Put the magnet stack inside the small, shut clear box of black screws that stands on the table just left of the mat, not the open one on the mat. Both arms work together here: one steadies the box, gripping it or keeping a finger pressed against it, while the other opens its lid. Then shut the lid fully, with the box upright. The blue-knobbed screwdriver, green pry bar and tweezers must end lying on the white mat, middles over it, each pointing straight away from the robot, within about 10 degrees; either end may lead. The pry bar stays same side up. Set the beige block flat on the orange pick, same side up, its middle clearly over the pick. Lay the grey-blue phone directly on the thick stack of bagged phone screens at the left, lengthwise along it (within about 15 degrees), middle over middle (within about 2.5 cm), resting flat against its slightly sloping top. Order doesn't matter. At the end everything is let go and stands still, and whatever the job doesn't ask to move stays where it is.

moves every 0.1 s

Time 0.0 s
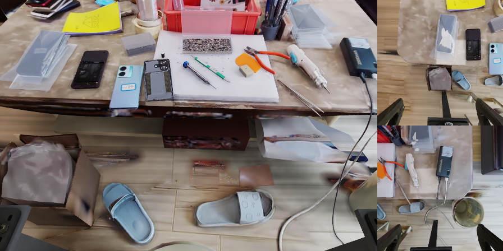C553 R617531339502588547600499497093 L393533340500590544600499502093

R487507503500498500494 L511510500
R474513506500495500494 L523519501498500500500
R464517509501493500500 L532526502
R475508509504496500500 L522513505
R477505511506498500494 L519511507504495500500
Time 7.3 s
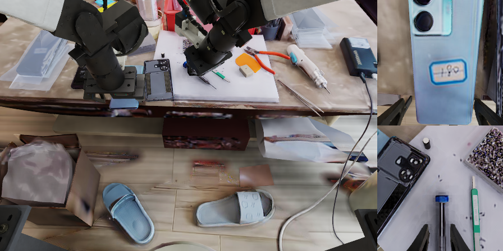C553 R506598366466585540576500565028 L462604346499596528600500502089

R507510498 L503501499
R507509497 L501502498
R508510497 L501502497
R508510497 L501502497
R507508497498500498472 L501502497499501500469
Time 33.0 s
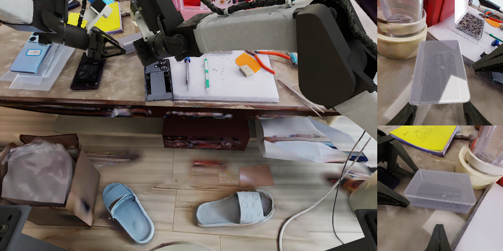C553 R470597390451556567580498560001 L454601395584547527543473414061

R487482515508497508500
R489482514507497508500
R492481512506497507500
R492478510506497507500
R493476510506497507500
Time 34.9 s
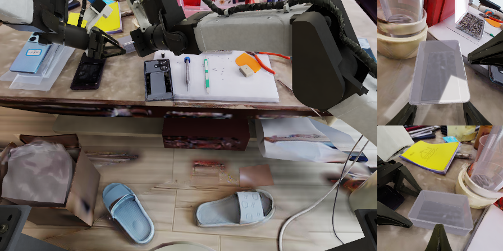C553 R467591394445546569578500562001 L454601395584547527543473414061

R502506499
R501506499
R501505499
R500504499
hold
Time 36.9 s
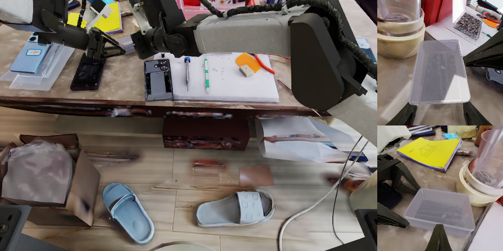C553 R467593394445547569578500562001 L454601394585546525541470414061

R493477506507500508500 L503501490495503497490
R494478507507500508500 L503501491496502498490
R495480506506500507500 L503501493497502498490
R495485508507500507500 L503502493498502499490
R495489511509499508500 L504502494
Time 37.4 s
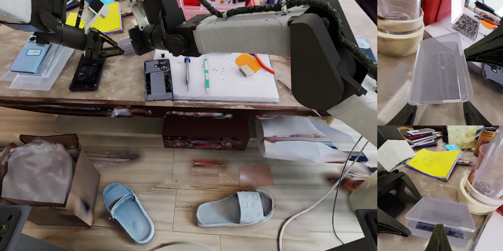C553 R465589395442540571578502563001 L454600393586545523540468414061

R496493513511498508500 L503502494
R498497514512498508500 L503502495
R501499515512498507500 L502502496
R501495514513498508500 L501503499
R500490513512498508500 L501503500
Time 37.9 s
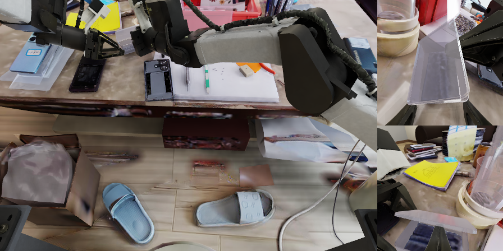C553 R464589399438526574576501564001 L455600392587544521538466414061

R500488513511498508500 L501503500
R501487512510498507500 L500504502504500504490
R502486513509498507500 L499505505508501506490
R503487511508499506500 L499505505509501506490
R502487509506500505500 L498505508513502508490
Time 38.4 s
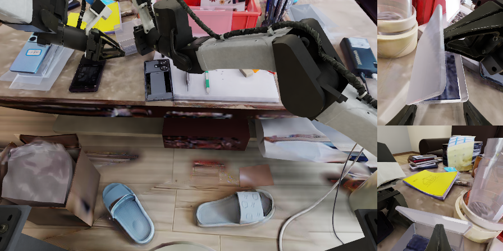C553 R464588403435515574575501566001 L455601392586546522537471412061

R501487505505500503500 L497505510516502509490
R500488504504500502500 L496506513519502511490
R500488503504500502500 L494506516521501512490
R500486503504500503500 L494505516517500510490
R500487502503500503500 L493503516513498508490
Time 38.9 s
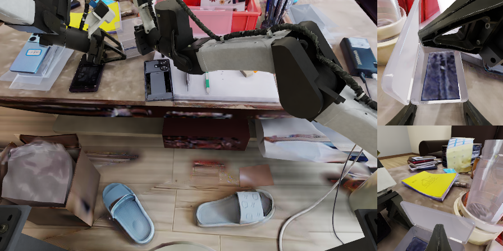C553 R464588403435514574575500566001 L456602393585548523533487406061

R500488502503500502500 L493502515510497506490
R500491501 L493502514508496506490
R500494500 L493501514507496505490
R500497500 L493501514507495505490
L493501513506496504490
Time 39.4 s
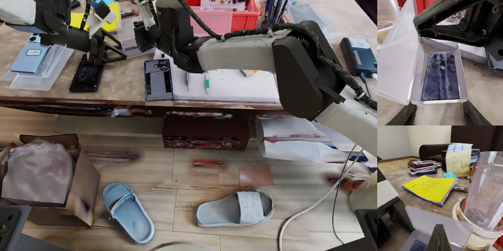C553 R464585404434511575575499566001 L455603394583549526533492406061

L493500510504496503490
L495500507502498502490
L497499504
L498499502
L498498502
L498499501
L498499501
L499499501
L499499501
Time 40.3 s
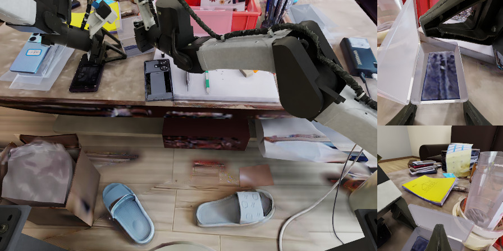C553 R464585404434511575575499566001 L455603395581551528535496406061

L499499501
hold
hold
hold
hold
R506487495498500499500 L500499500500500499533
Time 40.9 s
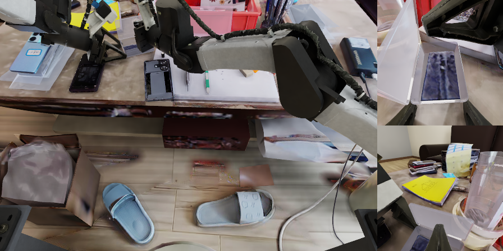C553 R464586404434512575575499566001 L455603396581551528535496406066

R512475489497500498500 L500499500500500499533
R511471490 L500499500500500500522
R518456489497500499500
R526456486494500497500 L502499499
R526471487492500495500 L502499499
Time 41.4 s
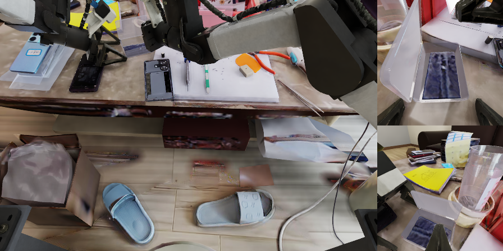C553 R472583398436525573575498566001 L454603396581551529536496407092

R529478486490501493505 L502499499
R532488483487501491505 L502499499
R529500481486501490505 L502499499
R532500480486502491507
R535499479486503491507
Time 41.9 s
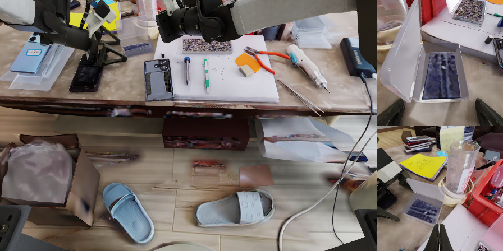C553 R484580393441541569576498565004 L454603396581551529536496407092

R537502478486504491505
R539499478486505491508 L501489501502500499500
R541499478486506492508 L501479503504500499500
R543502477485507491505 L501471505506500499500
R545504477485508491508 L501464505508500499500
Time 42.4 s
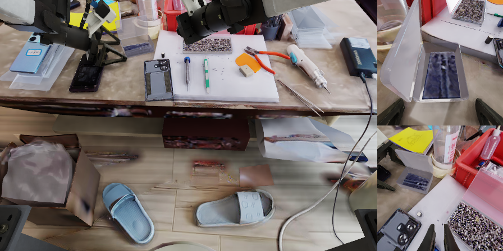C553 R498581386451559564579499562015 L454603396581551529536496407092

R545505477485508491508 L501458506509500498500
R546507476485508491500 L502453507511500498500
R547506476485509491508 L492447500511501497500
R547506476485509490508 L482444493511501497500
R547506475484509490500 L474444485509502497500
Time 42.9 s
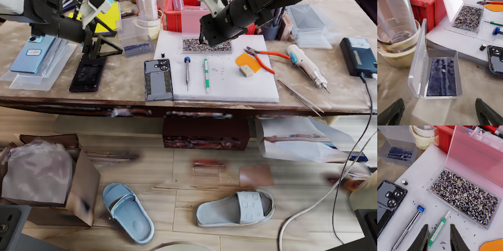C553 R513583379461573556583500556028 L452596396580551531538497407092

R548506474484509490508 L480452484508498499490
R550508472483509490508 L493460483507494500490
R550508472483508490500 L505469481505492501494
R549508471483508491507 L513473487505489502488
R549508470483508491507 L515472495507487503488
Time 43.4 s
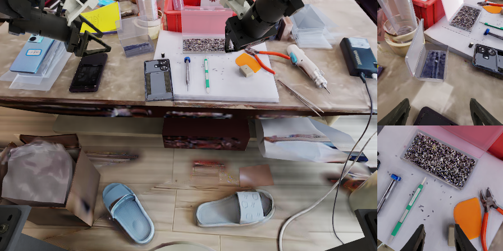C553 R530585373475585546588500548038 L447590387575556536546496412078

R547509469482507491500 L513472500507485503494
R533506475487505494500 L514472501507481503489
R519503480491503496500 L515472500506478504489
R509502485494502498500 L517472499505476504484
R504499488496501499500 L518472500504475503490
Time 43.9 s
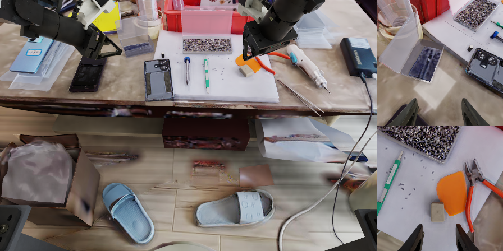C553 R542587367484592535590499543041 L455590381558566548565497424055

R503498490497501499500 L519473503504473502487
R503498491 L519476503503472502492
R502498493 L522480505501471502490
R501498495 L524480507500471501494
R500500497 L528478513500471500493
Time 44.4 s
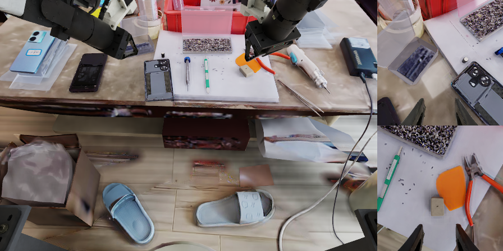C553 R542586366485593534591500542041 L467588378536573558584501446039

R499501498 L530485514499471499495
L517494510498478499500
L513498507497479500495
L512496506497480499500
L516491510499481499500
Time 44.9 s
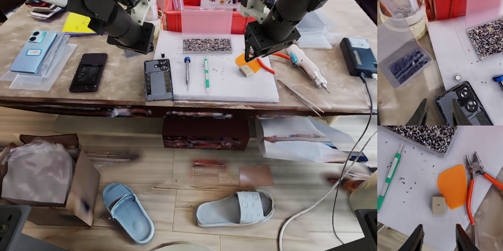C553 R542586365485593533591500542041 L476589380519578560595501469032

L514490506501487498500
L512491503500489498500
L509492504500490498500
L511491507501490498500
L511491506502491498500
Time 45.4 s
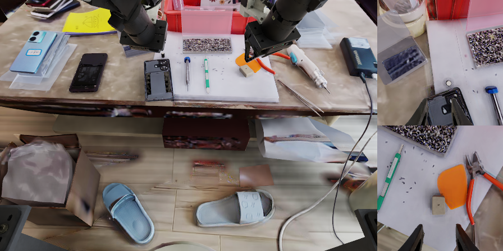C553 R542586365485593533591500542041 L481590380511580559598501480032

L511492504501492498500
L512492504501493497500
L511491505502493497500
L509491506502495498500
L506490505503496498500
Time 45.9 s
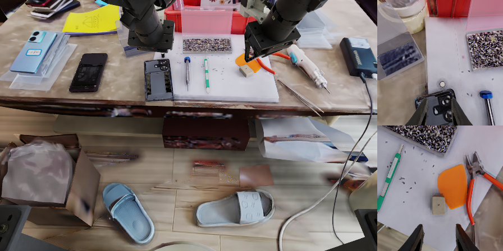C553 R542586365485593533591500542041 L484591380506582557599501489032

L505490505503498498500
L504489505504499498500
L505489506504499497500
L506488507505500497500
L506489507504500497500
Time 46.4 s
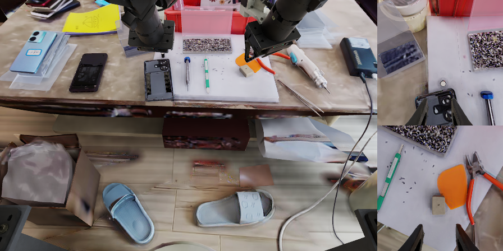C553 R542586365485593533591500542041 L484591380505582557600501491032

L506490506504500497500
L505491505503500498500
L503494503
L502496501
hold
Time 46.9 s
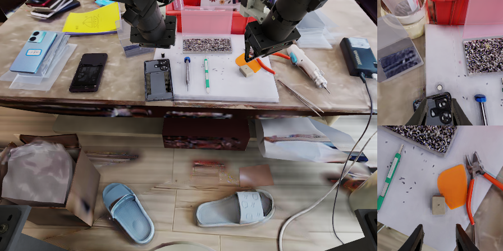C553 R542586365485593533591500542041 L485588381506580559600499491032

hold
hold
R497514505 L500509508
R493528510 L501519516
R494528509 L502519515
R497533505 L500527509
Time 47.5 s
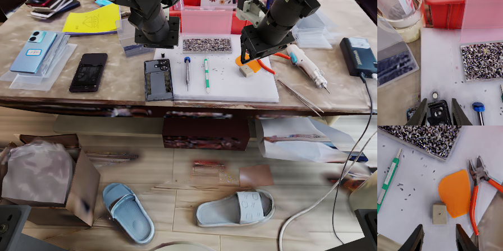C553 R541589367484593534591500542041 L487590384507579561600498491032

R499532501 L496529504
R499525502 L497524502
R499522502 L495525500
R499517502 L493524499498501502500
R499513501 L493522498497501502500
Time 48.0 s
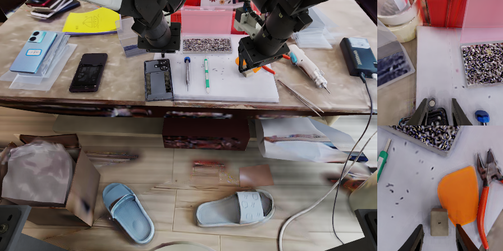C553 R541596367484593534591500542041 L488594385508578562600497491032

R500511501 L492519498497501502500
R501511499 L493517498497501502500
R501511499 L492518497496501503500
R501512498 L492518496496501503500
R501510498498501499475 L493516496496501503474
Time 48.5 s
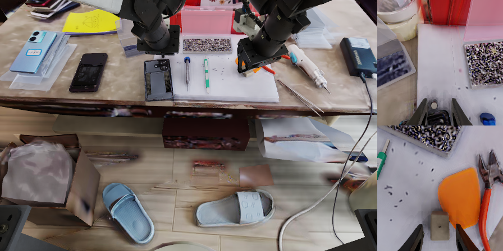C553 R540597368484593534591500542041 L487596386508578562600498491032

R501507498499501500475 L496512496497501502474
R500502499500500500486 L499505498498501500489
R500500500500500500494 L500503498
R501499499500500500494 L500502498
R501499499500500500494 L500502498
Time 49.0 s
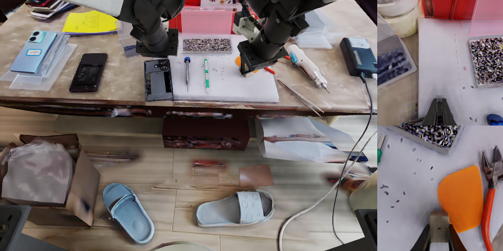C553 R540599368485593534591500542023 L486598385507579560600499490008

R501499499500500500504 L500502498
L500502498
L499501498
L499501499
R500488501502500502500 L500488500502500499500
R499478502504500503500 L501475501504500497500
R498471503505500504500 L502467502505500496500
R498465504507500504500 L502459502506500495500
R498468504506500504500 L503460503506500495500
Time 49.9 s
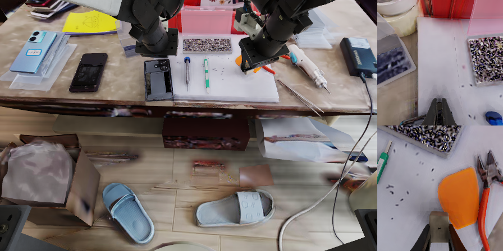C553 R540596368483592535591500542023 L486598385508580560599498490008

R498474504505500503500 L502461503506500495500
R499482503503500502500 L502464505506499496500
R499486502 L502467505506499497500
R499486502 L502468505506499497500
R499486502 L502468506506499497500
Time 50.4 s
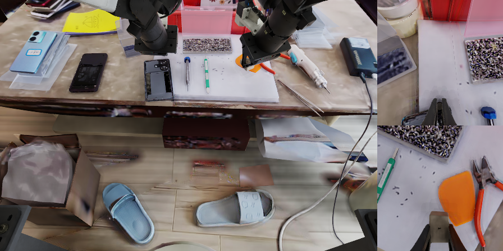C553 R540593368482591537591501542023 L486595384510579560599496489008

R499486502 L502469506506499497500
R498487503502500502500 L502476505505499498500
R498490503 L501485505504499499500
R498494503 L501495504
R498497503
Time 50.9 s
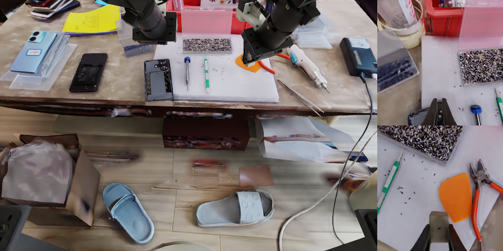C553 R540590368481590539591501542023 L487588386511576564599494490008

R499498503
R499499502 L501502500
L501503500
L501503500
L501503500
L501503499
L501503499
L501503500
L500503500
R502500505499508499500 L496503502499508500500
R504500510498515499500 L492504504499516501500
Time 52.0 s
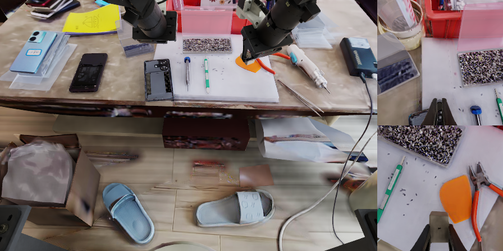C553 R540589369480590539591502542023 L487587386511576564599495489008

R506501514497521498500 L489505506499523501500
R510510515494524496500 L486502506499527501500
R514521512492526495500 L490493506500529499500
R517525509490527494500 L496488504501531498500
R517534506491524494500 L498488502502532498500
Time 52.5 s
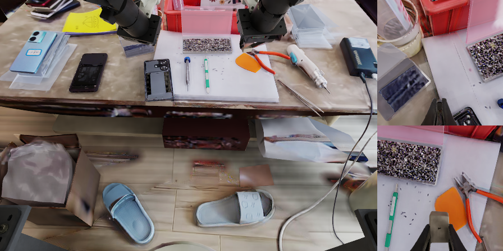C553 R539586377489591541599505515023 L479591390526579556592498461008

R516541505493521494500 L497491500501533499500
R514541501494515494500 L495494499500533499500
R513537499495510495500 L495495499500533499500
R511527500497506495500 L495495499500533500500
R509521500499504496500 L496497499500534500500
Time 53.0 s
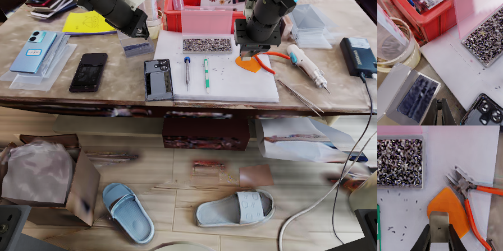C553 R540593377495593538600504502023 L474589394540579547576500435008

R509520500499503496500 L495504498498534500500
R509521499499503495500 L491514496496534501500
R509521498498502495514 L481524497494531502500
R510521498498502495512 L473528498493528502500
R510521497497502495508 L479524494493521500500
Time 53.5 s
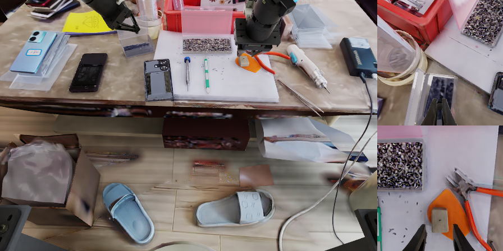C553 R540593378495592539600504501035 L465589400551579533548505412008

R510521497497502495500 L487530491494515499500
R509519497497502495500 L495537487494510497500
R506514498498501497500 L503534488494508497500
R503507499 L505533488494506496500
R500485502504501502500 L506527489494504496500
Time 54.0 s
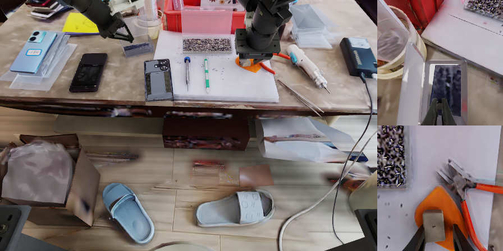C553 R543599377500593536600500500035 L461597400552581527541504409008

R497468505507500504500 L506521490495503496500
R497466505507500504500 L506517491495503496500
R496458505508500505500 L505517490495503496500
R496452505509500506500 L505517489495503496500
R496453504509500506500 L505517489494503496508
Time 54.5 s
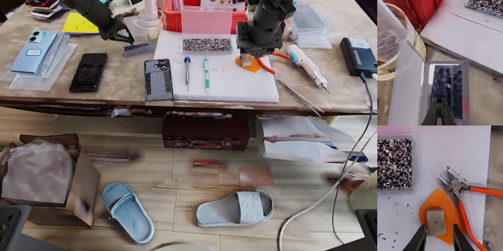C553 R543594378498592540600502499035 L462598400552581527540505408009

R496456503508500506500 L505516489494502496508
R508466492505495504500 L505515489494502496506
R519474480503490502500 L504515490494502497500
R527479471501486501500 L502515490494501498500
R526480471501483502500 L500513492495501499500
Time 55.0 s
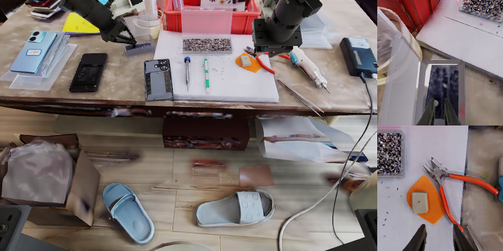C553 R551589371497592540600501504035 L463598400556578526538503408015

R521481473502480503500 L499513492495500500500
R518485473502479503500 L499513493496500501500
R517490473501478502500 L498495497500499501500
R516492474501477502500 L498479499503499501500
R516494474502477502500 L498466501505499501500
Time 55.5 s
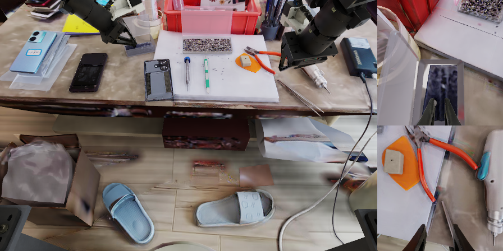C553 R564591359492593535597499522035 L463599399558577525538501407015

R517498473502477502493 L498452501508499500500
R517500473502476501493 L498437502511499499500
R514501477502477501500 L499427505514499498500
R504496487503481502500 L500429510516499498500
R495491496504486504500 L501430512517499497500
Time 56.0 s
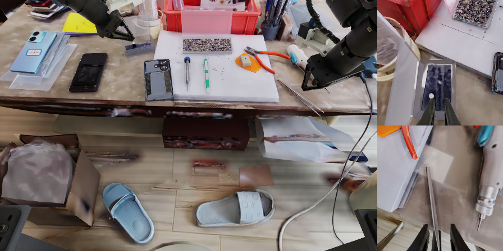C553 R574595349490595530591497540028 L463592398558577525538502407015

R489487501504490505500 L501435511516499497500
R489487502504493505500 L493444521511499495494
R490487500503495505500 L485448531507499493494
R491487500503495505500 L482450539504500491488
R492489500503496504500 L478462538501500491492
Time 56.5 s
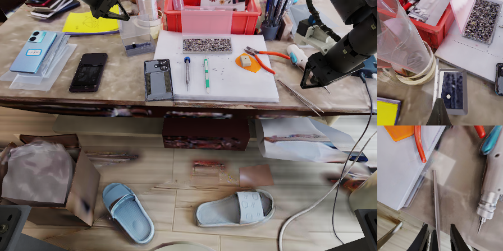C553 R573593350485594532589499545028 L460583407562573529539503408000

R494493500502497503500 L480476525498501492500
R497498500 L490481509498502495500
L499476501501503496500
L502475500504503497500
L502476504506502498500
